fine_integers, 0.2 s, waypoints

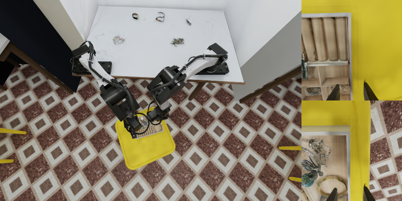R -186 -78 -348, -10 -4 -99, 27 -96 2, 31. L -235 129 -349, -14 -2 -99, -27 96 1, 30. Camera -414 7 539, 39 -1 -92, 0 -100 1
-18649,-7777,-34802,30800,4144,-1602,3067,-23531,12905,-34866,4122,-29747,85,3050

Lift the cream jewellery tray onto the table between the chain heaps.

-18719,-7688,-36085,30785,4290,-1699,2994,-23793,12736,-36139,4070,-29632,219,2996
